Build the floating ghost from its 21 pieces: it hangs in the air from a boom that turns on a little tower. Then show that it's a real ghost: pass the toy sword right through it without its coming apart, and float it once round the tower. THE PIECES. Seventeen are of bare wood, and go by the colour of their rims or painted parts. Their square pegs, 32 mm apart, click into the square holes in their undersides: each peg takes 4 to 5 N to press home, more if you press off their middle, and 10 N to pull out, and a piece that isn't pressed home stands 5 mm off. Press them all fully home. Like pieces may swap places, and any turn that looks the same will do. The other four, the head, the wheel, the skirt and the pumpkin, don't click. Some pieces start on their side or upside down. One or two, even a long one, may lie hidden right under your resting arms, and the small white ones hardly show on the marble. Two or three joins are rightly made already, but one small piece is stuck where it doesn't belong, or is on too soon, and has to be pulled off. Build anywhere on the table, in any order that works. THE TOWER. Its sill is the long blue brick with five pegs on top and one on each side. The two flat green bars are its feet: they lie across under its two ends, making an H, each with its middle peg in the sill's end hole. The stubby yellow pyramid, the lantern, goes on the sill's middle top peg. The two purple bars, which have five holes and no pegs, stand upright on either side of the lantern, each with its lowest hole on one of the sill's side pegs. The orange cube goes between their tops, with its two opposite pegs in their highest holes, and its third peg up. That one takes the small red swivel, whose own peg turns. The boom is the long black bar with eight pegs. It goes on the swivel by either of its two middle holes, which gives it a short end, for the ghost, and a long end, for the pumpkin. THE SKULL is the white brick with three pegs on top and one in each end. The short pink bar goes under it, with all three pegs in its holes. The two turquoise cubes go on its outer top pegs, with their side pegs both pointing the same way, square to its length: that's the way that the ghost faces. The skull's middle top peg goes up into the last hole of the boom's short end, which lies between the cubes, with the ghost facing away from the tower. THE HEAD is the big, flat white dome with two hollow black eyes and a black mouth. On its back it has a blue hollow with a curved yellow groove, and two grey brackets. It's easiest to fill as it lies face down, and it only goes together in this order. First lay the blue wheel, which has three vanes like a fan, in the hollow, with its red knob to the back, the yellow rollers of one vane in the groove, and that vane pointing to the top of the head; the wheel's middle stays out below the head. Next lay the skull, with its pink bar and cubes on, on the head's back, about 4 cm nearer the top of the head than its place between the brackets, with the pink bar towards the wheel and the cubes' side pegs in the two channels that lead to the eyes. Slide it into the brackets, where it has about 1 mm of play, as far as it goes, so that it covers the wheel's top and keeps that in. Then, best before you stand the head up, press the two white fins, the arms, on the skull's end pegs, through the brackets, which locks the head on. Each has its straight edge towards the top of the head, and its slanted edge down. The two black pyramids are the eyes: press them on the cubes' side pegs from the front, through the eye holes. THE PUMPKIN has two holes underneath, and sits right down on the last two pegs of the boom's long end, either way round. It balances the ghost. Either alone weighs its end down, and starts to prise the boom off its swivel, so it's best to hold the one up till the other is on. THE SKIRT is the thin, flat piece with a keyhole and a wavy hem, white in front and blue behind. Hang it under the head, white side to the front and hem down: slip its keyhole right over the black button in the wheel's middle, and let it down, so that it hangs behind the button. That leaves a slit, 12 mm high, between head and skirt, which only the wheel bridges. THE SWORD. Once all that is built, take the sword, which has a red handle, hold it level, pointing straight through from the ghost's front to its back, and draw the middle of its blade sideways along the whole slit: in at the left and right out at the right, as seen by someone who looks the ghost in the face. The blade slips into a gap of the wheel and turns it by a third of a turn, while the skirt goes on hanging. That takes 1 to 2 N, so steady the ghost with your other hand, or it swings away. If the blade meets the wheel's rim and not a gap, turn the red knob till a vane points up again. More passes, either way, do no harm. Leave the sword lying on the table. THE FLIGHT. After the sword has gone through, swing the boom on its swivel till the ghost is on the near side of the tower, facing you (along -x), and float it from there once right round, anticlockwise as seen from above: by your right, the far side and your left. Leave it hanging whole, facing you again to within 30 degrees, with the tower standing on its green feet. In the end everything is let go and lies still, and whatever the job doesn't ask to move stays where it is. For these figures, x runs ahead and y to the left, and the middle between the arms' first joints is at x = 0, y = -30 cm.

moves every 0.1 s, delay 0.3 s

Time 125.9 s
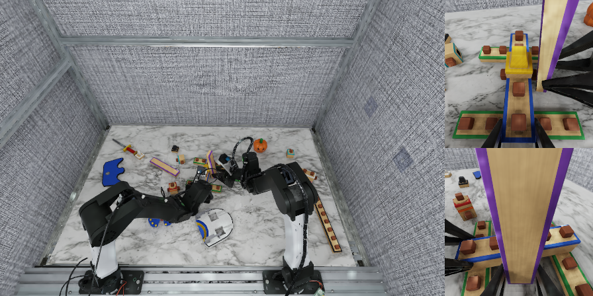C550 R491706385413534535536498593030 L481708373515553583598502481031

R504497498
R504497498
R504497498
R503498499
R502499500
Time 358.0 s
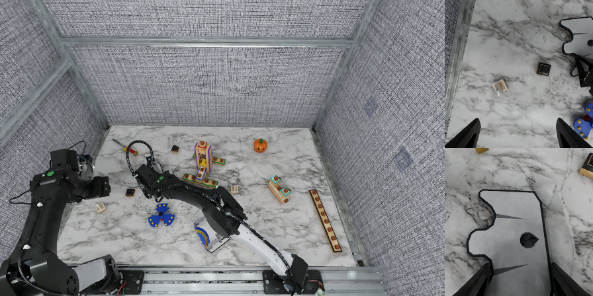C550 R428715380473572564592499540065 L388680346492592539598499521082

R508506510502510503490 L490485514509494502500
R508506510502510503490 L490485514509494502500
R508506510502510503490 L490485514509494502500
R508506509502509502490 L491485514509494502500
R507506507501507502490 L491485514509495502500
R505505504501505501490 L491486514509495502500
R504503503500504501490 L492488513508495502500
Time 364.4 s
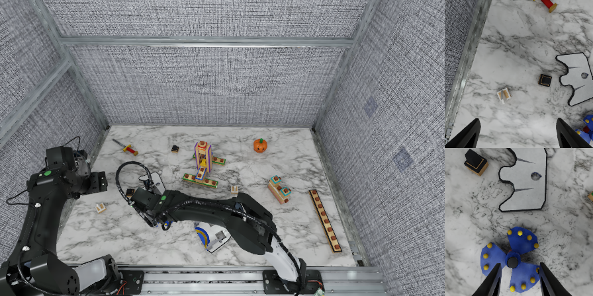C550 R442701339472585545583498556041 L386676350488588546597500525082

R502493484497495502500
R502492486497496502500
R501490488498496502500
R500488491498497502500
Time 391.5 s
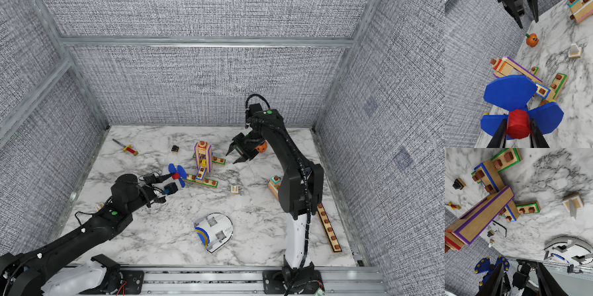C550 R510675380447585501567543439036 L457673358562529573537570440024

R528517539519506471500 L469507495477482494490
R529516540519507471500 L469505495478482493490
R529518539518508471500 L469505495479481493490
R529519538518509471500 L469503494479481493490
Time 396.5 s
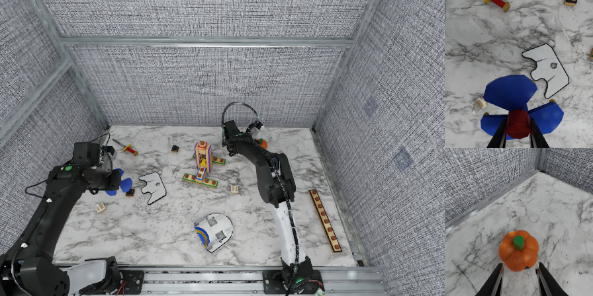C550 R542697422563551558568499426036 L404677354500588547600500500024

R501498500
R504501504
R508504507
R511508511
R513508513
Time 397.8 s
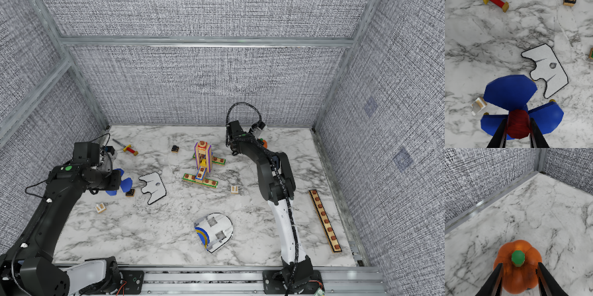C550 R547701426565550557567498425036 L404677354500588547600499500024

R502503509
R501502507
R500501506
R499500505
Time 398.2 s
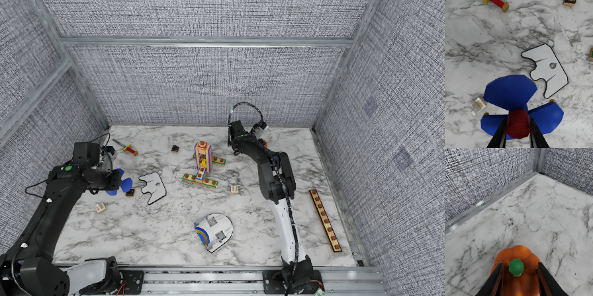C550 R549702428566549557566498425036 L404677354500588547600499500024

R499501505
R499501504
R499501504
R499501504
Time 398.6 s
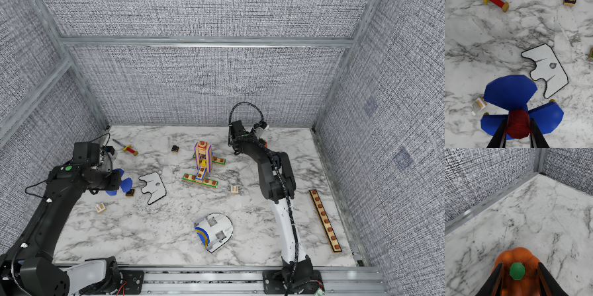C550 R550702428566549557566498425036 L404677354500588547600499500024

R499501504
R499501504
R499501504
R499501504
R499500503
R499500503
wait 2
R500500500501500500463
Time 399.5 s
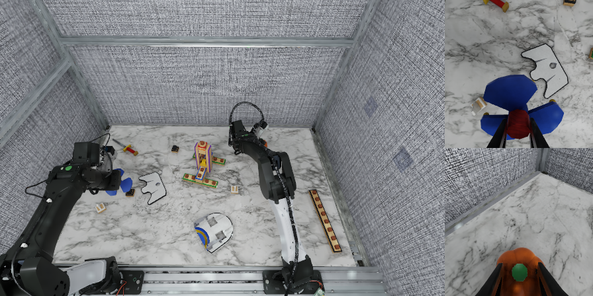C550 R549703429565550558567499426036 L404677354500588547600499500024

R500500500500501500463
R500501500500501500486
R500500500500501500487
R501500499500500500487
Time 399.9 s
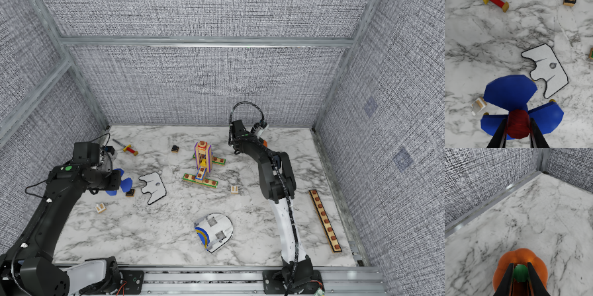C550 R549702429564550558567500426014 L404677354500588547600499500024

R501500498500500500487
R501501498
hold
R501501498
R501501498
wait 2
R501501498
R500501498
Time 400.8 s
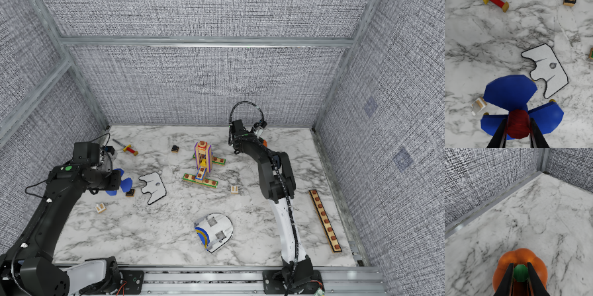C550 R549702430564550558567500426013 L404677354500588547600499500024

R500501497
R500495498
R500488498
R500473493
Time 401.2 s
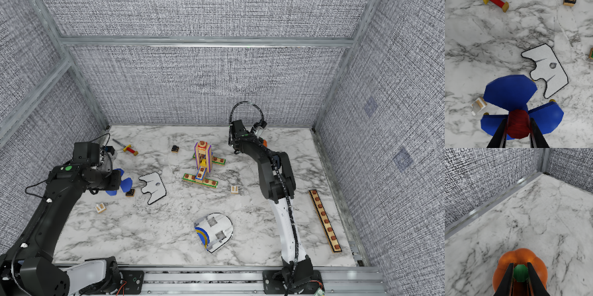C550 R549702430564549559567500426013 L404677354500588547600499500024

R499457487
R497440473
R495422463
R497425470506501500490
R492418467508501500490
R490421462508501500490
R487423452505501499490
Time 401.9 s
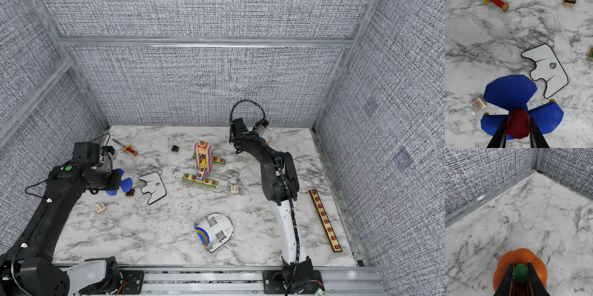C550 R550696423564554555568495427013 L404677354500588547600499500024

R492436462505501498490
R492433460505501498490
R491433456504497498490
R486428449503492498490
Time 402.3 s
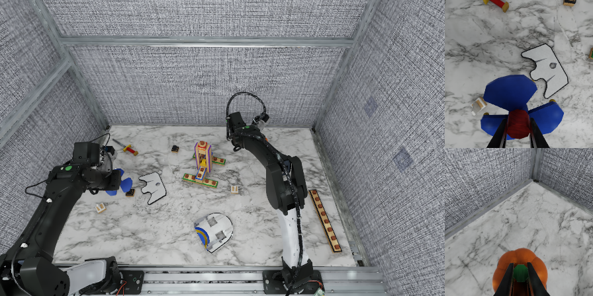C550 R544679414560554558570498429013 L404677354500588547600499500024

R491436460505493498490
R485436460505488500490
R480443460502484500490
R475452460500481499490
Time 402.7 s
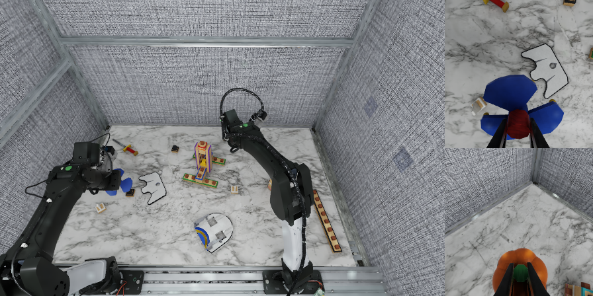C550 R538666403556555562575499434013 L404677354500588547600499500024

R472454462500479500490
R475460469501482500490
R475465472502481500490
R472469473502480500490
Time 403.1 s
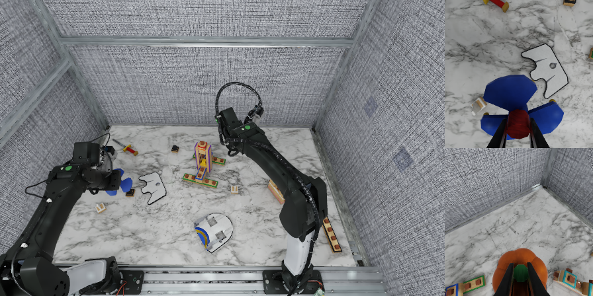C550 R530653393544556570585500447013 L404677354500588547600499500024

R476472478503483500490
R470471481505481502490
R467472483506480503490
R473474487506484503490
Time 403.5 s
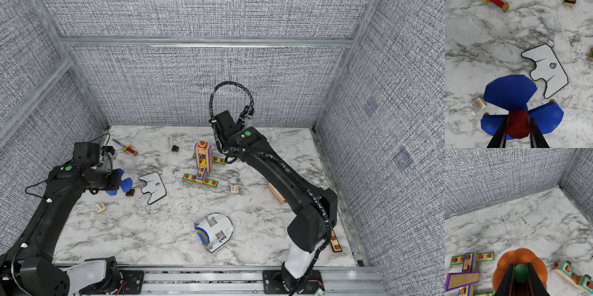C550 R521649385529559576594498465013 L404677355500588547600499500024

R467475489507482505490
R463477492508481505490
R468477493509483506490
R463478495510482506490
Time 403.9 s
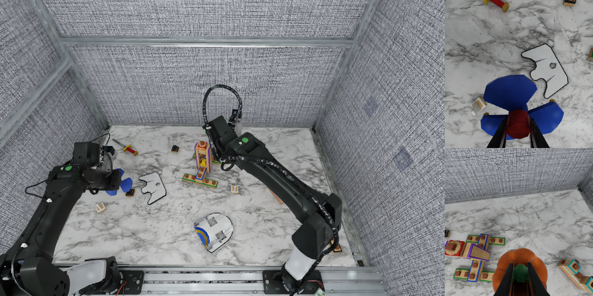C550 R511649380515561578599496484014 L404677355500588547600499500024

R460479497510481507490
R463477499511483508490
R459480501511482509490
R457483503512481509490
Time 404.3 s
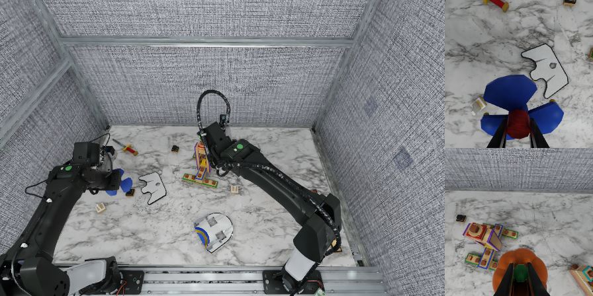C550 R502652377502562578600495502014 L404677355500588547600499500024

R455485505512481509490
R452487507512481509490
R450490510512481509490
R448495512511481509490
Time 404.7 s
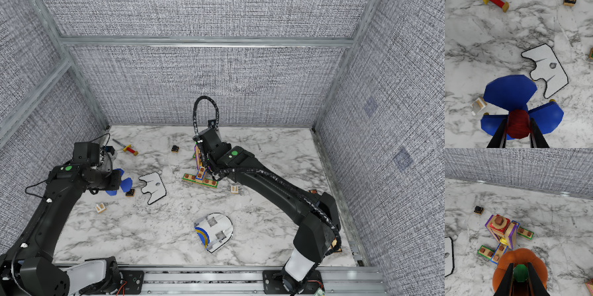C550 R492657377487561578598496519014 L404677355500588547600499500024

R458491509510486508490
R458491510510487508490
R457489511511488509490
R453493513511488510490
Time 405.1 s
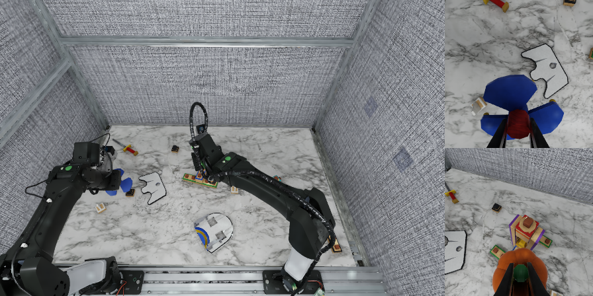C550 R481664378474560576594497535014 L404677355500588547600499500024

R460491511510490509490
R460493511510492509490
R459492513510495509490
R455494516510496510490
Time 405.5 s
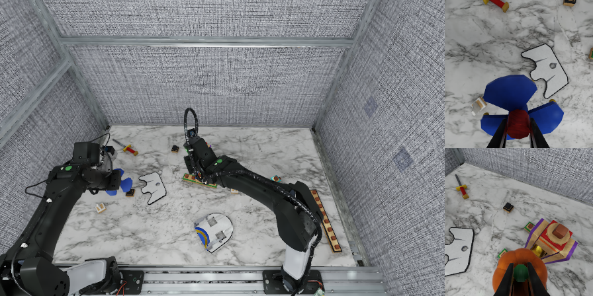C550 R472671381466559573590497544014 L404677355500588547600499500024

R461487514510497510490
R461481517511498512490
R459474521512499513490
R454474525512499514490
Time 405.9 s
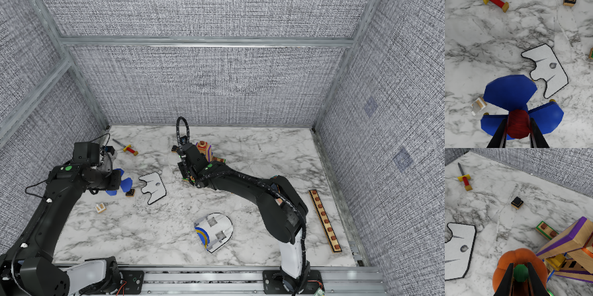C550 R465684383464561571587495549014 L404677355500588547600499500024

R454481525512499513490
R457488524511500512490
R461488524510500511490
R464484524510500512490
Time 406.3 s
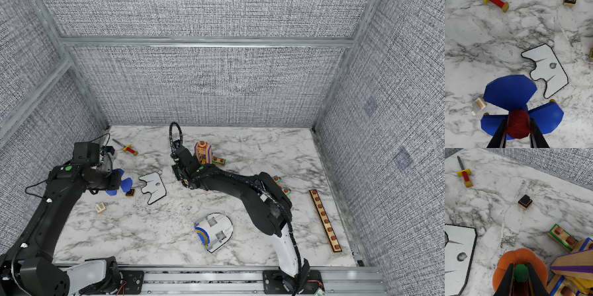C550 R457692387462560570586496550014 L404677355500588547600499500024

R473481517509500510490
R476480515508500510490
R477475514509500511490
R476480515508500510490
